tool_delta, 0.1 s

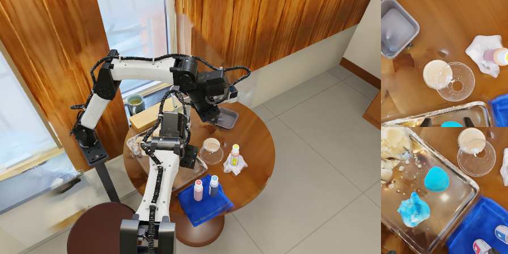R -36 752 524, 12 84 52, 96 3 -26, 74. L 75 748 674, 36 92 14, 35 1 -94, 26. Camera 944, 0 76 65, 100 0 0

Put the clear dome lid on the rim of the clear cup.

R500500500500500500501 L494502507500499500540
